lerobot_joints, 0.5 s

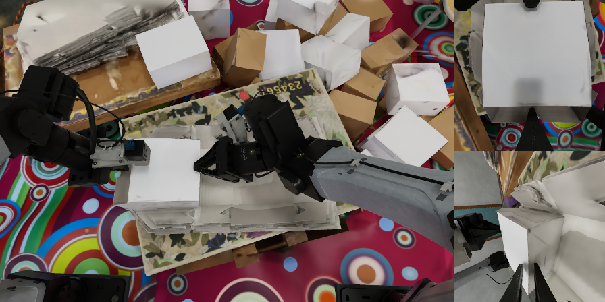R joints 42 107 54 10 -42 59, 250 66 83, -4 86 -51, 2 -51 -86, 18. L joints -6 84 54 -57 22 81, 242 224 88, 2 -37 -93, -100 -4 0, 0. Camera 93 2 615, 34 3 -94, 3 -100 -2
{"right_j1.pos": 41.9, "right_j2.pos": 106.5, "right_j3.pos": 53.5, "right_j4.pos": 10.4, "right_j5.pos": -41.7, "right_j6.pos": 58.6, "right_grip.pos": 20, "left_j1.pos": -5.9, "left_j2.pos": 84.2, "left_j3.pos": 54.4, "left_j4.pos": -56.8, "left_j5.pos": 21.7, "left_j6.pos": 81.2, "left_grip.pos": 0}

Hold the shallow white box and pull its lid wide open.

{"right_j1.pos": 41.7, "right_j2.pos": 106.7, "right_j3.pos": 53.3, "right_j4.pos": 9.8, "right_j5.pos": -41.9, "right_j6.pos": 58.5, "right_grip.pos": 19, "left_j1.pos": -6.5, "left_j2.pos": 84.2, "left_j3.pos": 53.3, "left_j4.pos": -56.5, "left_j5.pos": 21.7, "left_j6.pos": 80.5, "left_grip.pos": 0}
